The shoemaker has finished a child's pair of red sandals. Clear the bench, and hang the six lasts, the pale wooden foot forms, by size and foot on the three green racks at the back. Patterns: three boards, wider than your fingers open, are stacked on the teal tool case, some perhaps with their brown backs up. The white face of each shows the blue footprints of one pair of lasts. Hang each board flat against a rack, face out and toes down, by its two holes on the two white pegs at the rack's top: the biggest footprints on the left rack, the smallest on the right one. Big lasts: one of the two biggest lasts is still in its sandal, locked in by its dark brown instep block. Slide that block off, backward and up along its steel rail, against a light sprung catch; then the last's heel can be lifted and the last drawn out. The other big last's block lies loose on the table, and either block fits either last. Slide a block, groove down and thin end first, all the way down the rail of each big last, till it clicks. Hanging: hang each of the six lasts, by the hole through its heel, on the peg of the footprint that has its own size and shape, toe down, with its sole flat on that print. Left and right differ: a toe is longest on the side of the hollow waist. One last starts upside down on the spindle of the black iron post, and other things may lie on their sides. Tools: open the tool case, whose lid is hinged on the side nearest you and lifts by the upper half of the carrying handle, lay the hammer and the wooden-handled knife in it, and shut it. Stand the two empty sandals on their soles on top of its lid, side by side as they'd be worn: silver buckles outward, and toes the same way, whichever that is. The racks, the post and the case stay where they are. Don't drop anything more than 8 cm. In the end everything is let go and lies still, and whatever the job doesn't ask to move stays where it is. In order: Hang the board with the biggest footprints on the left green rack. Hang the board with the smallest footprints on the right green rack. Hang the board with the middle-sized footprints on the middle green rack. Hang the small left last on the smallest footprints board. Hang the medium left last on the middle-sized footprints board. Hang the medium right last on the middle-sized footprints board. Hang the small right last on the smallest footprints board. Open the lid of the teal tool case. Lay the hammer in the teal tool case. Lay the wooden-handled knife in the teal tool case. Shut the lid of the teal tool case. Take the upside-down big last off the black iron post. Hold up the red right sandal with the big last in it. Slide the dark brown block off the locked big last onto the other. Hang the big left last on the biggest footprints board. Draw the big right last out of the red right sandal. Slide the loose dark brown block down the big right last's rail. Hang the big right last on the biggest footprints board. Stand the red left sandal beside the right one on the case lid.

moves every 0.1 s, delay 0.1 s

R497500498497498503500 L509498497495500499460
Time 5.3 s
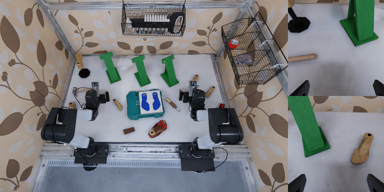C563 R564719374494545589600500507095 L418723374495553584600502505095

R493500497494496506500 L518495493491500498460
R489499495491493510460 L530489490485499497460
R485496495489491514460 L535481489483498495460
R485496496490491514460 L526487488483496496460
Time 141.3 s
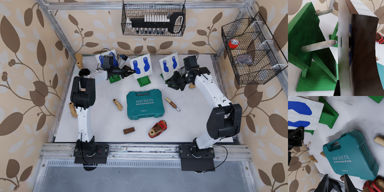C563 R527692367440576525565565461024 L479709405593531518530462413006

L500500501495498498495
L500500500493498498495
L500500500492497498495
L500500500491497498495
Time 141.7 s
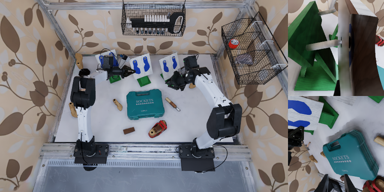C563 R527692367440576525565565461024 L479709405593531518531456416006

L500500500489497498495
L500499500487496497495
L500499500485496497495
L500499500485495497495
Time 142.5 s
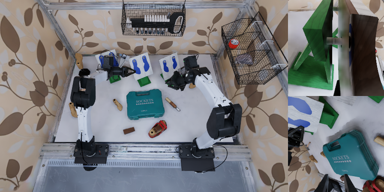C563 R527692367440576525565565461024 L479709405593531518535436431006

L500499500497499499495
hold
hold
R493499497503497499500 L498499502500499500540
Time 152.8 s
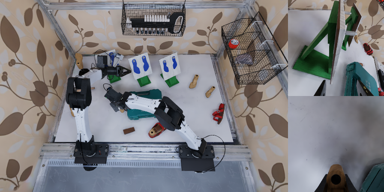C563 R451723350466585540578501563023 L470706404593531519535434434046

R531432512515518521490
R530441520514517520490
R529451523513515518490
R524464521510513513490
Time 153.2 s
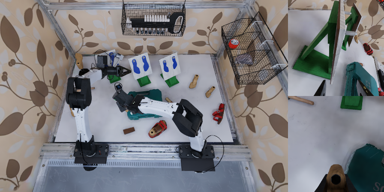C563 R462709350460575553584507553023 L470706404593531519535434434046

R526465521510511512490
R526463521511509512490
R534462521511509513490
R524464519510508511490
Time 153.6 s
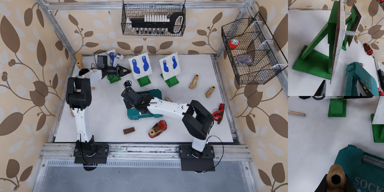C563 R473705354461570560588510546023 L470706404593531519535434434046

R523464521511506511490
R524466522512505510490
R533469522512505509490
R525470520510504508490
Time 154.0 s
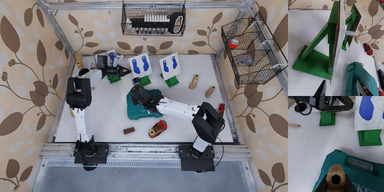C563 R483701360462563567591511541023 L470706404593531519535434434046

R523468520511502509490
R523469521511500509490
R530472522512500508490
R522472519511500508490
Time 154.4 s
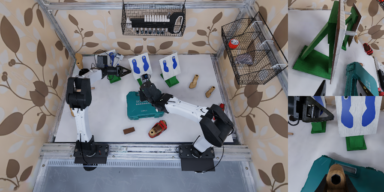C563 R494697366462558572592512538023 L470706404593531519535434434046

R520471520512499508490
R521472521512498507490
R527472523513498507490
R522473520512498506490
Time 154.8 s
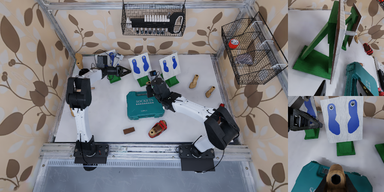C563 R504695372463552576592513536023 L470706404593531519535434434046

R520473520513497506490
R520473522513496506490
R526473524514496506490
R521473521513497505490
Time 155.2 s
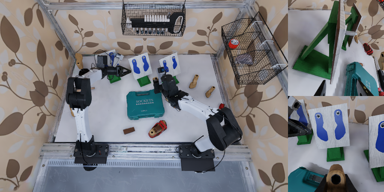C563 R514694379463547580592512536023 L470706404593531519535434434046

R519473520514495505490
R518474522515494504490
R524476525515494504490
R519480521513495503490
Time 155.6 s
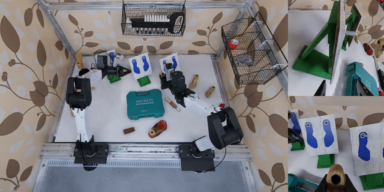C563 R524691386461539583592511537023 L470706404593531519535434434046

R517484521513494502490
R518486523513493502490
R523487527514493502490
R519485523513495501490
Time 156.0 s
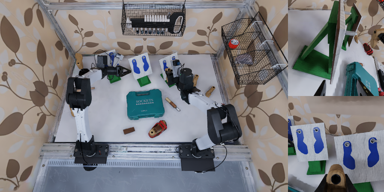C563 R533692393460534585591509540023 L470706404593531519535434434046

R516481524514494501490
R516475527517493501490
R521474533518493501490
R519475527516495501490
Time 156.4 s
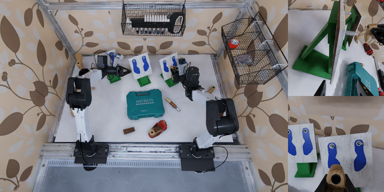C563 R542693400458529586591507542023 L470706404593531519535434434046

R514475524517494500490
R510475522517493500490
R509476523516494500490
R509478519514495500490
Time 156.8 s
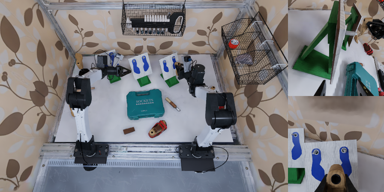C563 R548693407455522587589503545023 L470706404593531519535434434046

R503480517512496501490
R497482515511496501490
R495485514510497501490
R494486512509498500490
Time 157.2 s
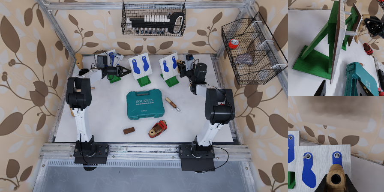C563 R549693410454518587589502546023 L470706404593531519535434434046

R494486512508498500490
R494485512508498500490
R494486512507499500490
R493488511507499500490
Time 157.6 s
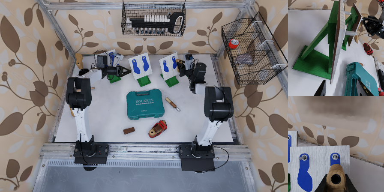C563 R549694412454516587589501547023 L470706404593531519535434434046

R494487509506499500490
R495486507506499500490
R496484506506499500490
R496484506506499500490
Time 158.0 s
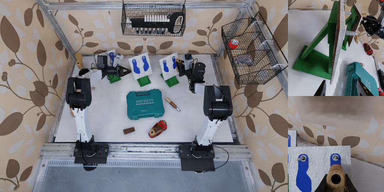C563 R549695413453516587588501547023 L470706404593531519535434434046

R496484506507499500490
R496485506506499500490
R497487505505499500490
R498492503504500500490
R499497501
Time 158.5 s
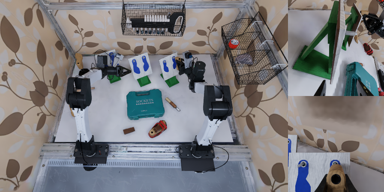C563 R548691415453512588588498547023 L470706404593531519535434434046

hold
R500502500
R501503499
R501503499
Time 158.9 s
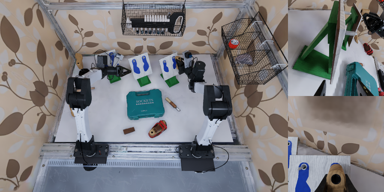C563 R548690415453511588588498548023 L470706404593531519535434434046

R501503499
R501503499
R500503499
R500503499
R500503499
R500503499
R500503499
R500502499
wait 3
R499503502498500501490
R498505503497501502490
R498506504497502502490
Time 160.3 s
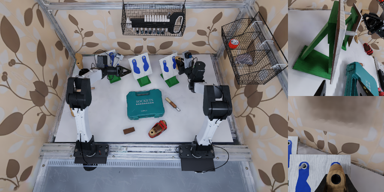C563 R547691415453511587588498548023 L470706404593531519535434434046

R498505504497502502490
R500502505498502502490
R501500504499502502490
R502499504
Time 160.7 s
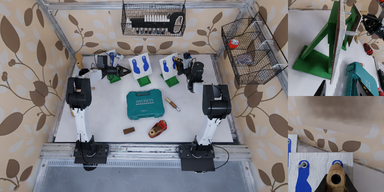C563 R547693415453513588588499547023 L470706404593531519535434434046

R501497503
R501496503
R501496503
R500496503
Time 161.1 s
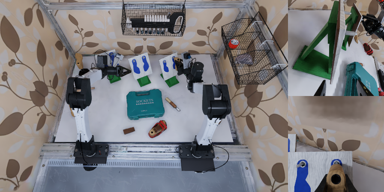C563 R547694415454513588589500546023 L470706404593531519535434434046

R500496503
R500496503
R500497502
hold
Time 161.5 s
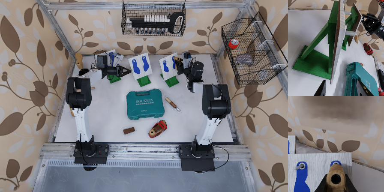C563 R547693416454512588589501546023 L470706404593531519535434434046

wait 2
R499502502
R498503503500499499490
R497504505
R496505505501498498490
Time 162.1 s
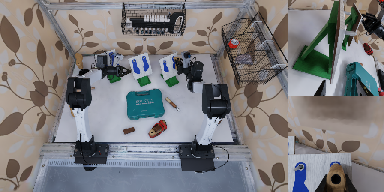C563 R546693417454512588589501546023 L470706404593531519535434434046

R497504503
R499502501
hold
hold
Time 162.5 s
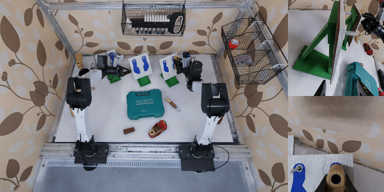C563 R546694418454512588588501547023 L470706404593531519535434434046

R500502501
R499503502500500499490
R498504504
R497504504
R497504504
R497504504
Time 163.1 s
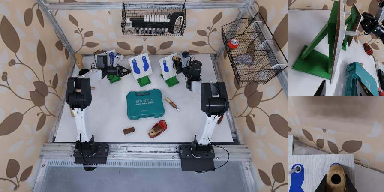C563 R545695419453513587588501547023 L470706404593531519535434434046

R498503503
R499502502
hold
hold
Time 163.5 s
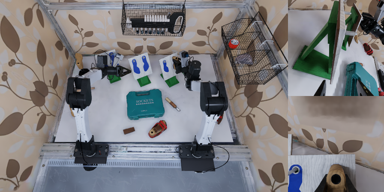C563 R544696420453513587588501547023 L470706404593531519535434434046

hold
R500503499499500500530
R501506498499500500530
R509499487500500500525
R517492477502500499500
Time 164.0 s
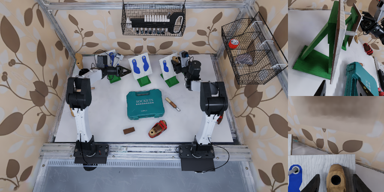C563 R544696420453513587588501547052 L470706404593531519535434434046

R519489474
R519481472504500499500
R516476473505499499500
R512483477499502499500
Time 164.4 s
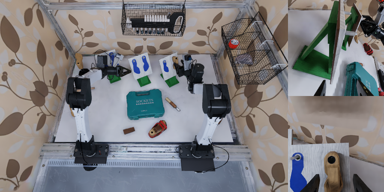C563 R550696413455514588589501545052 L470706404593531519535434434046

R511490485492505500500
R514494490486509501505
R520499491480513501505
R524502492477515501500
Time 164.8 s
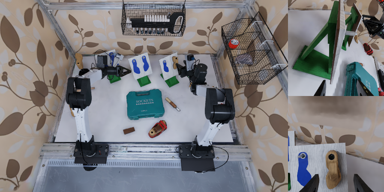C563 R553694410460522589592505540056 L470706404593531519535434434046

R526504493475517501500
R526510491474517501500
R526516489472517501500
R528519486472517501500
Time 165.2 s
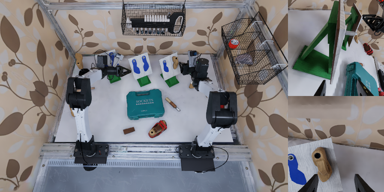C563 R559695410473541587596511524056 L470706404593531519535434434046

R529518484472518500500
R530519483472518500500
R532522483472519500500
R532528482471519501500
